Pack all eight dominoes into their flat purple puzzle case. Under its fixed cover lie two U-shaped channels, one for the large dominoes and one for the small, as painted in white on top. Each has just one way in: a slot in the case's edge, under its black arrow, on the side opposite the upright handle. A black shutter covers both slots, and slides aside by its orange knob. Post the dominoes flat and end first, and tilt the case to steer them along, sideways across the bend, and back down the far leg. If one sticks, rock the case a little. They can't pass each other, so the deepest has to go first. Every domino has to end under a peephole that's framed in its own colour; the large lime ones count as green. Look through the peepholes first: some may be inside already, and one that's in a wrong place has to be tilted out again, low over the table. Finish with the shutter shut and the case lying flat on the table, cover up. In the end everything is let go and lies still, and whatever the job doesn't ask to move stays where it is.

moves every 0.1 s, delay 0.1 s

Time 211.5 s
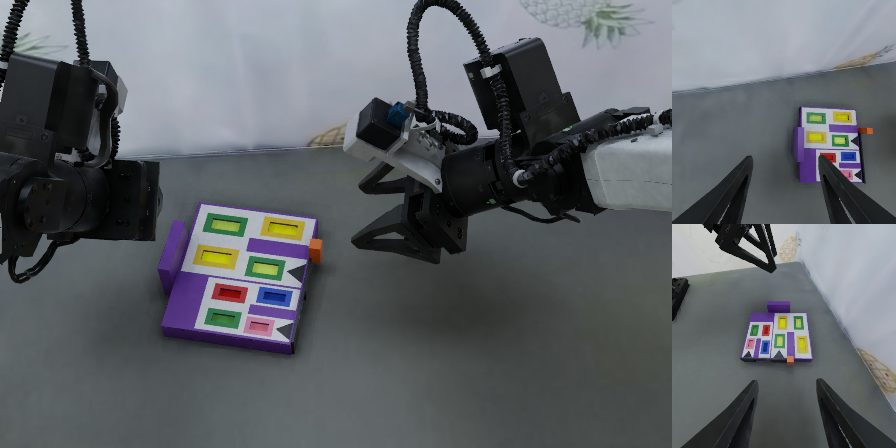C554 R507674377419557511514500599059 L451670380513580558599493488066

R501502500 L477515484491498510500
R501502500 L479516485491498510500
R501502500 L481517486491498510500
R501502500 L482518487491499509500
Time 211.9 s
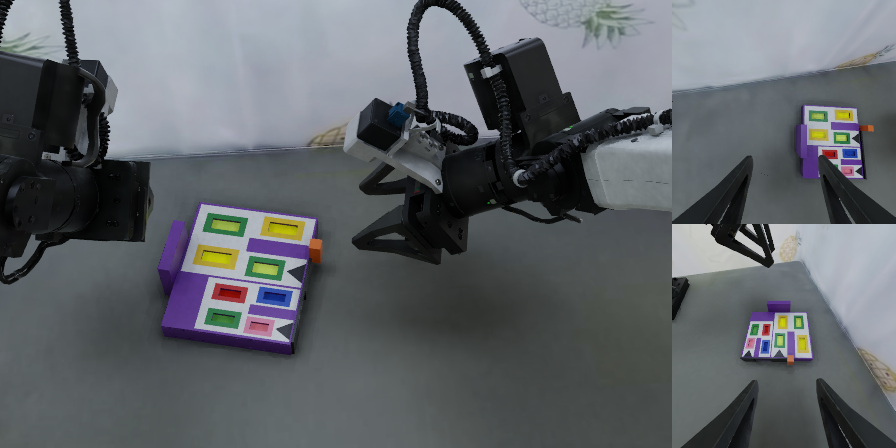C554 R507674377419557511514500599059 L450669379513581558599493488066

R501502500 L483518487491499509500
R501502500 L483518488492498509500
R501502500 L484518488492498510500
L484518488492498510500
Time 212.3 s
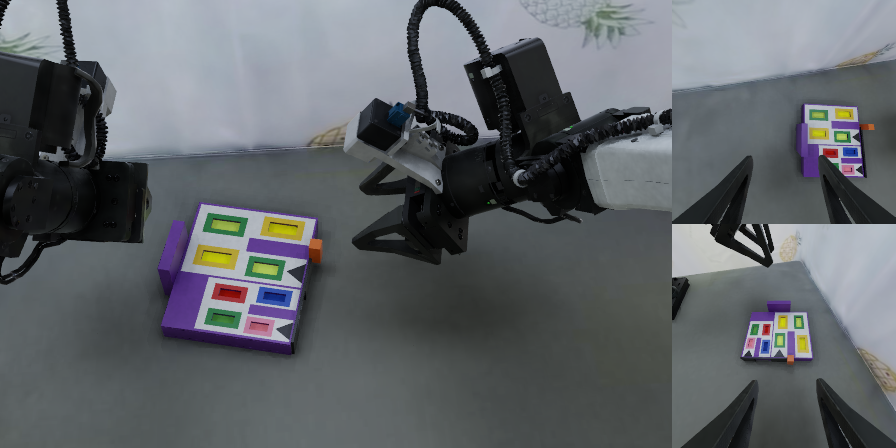C554 R507674377419557511514500599059 L450669378513581557599493487066

L484518488492498510500
L484518488492498510500
L484518488492498510500
L485517489492498509500
L486515491494498508500
L489513494495498506500
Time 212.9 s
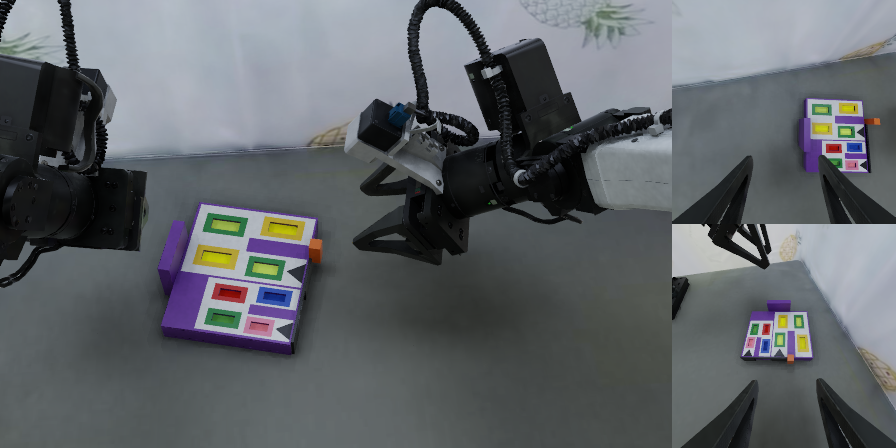C554 R507674377419557511514500599059 L449671376511583554599496487066

L490511496496498505500
L490511497496498505500
L491510497497497505500
L491510498497497504500
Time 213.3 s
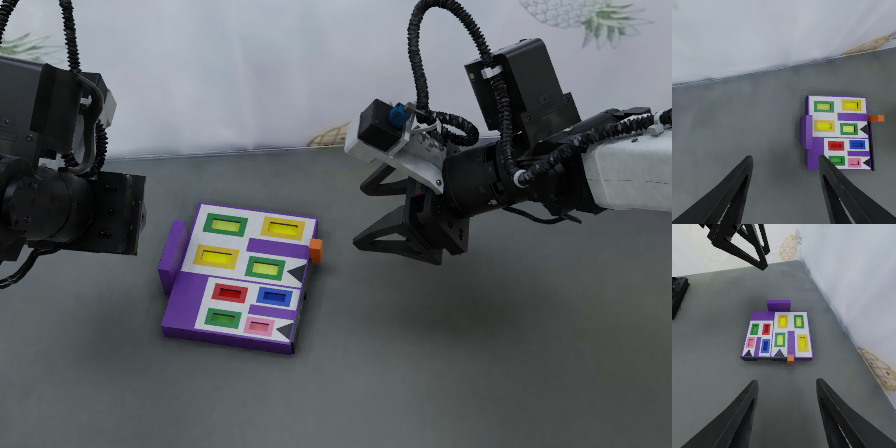C554 R507674377419557511514500599059 L448671376510584554599497487066

L491510498497497504500
L492510498497497504500
L492510498497497504500
L492510498497497504500
L492510497497497504500
L492510498497498504500
L493510497497498503500
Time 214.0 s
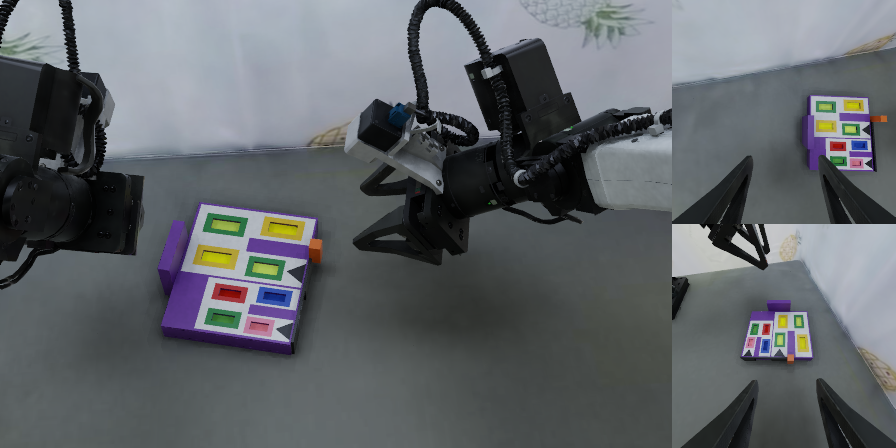C554 R507674377419557511514500599059 L448671376509584554599498487066

L494510497497498503500
L494510497497498503500
L494510497497498503500
L494510497497498503500
L494510497497498503500
L495509497497499502500
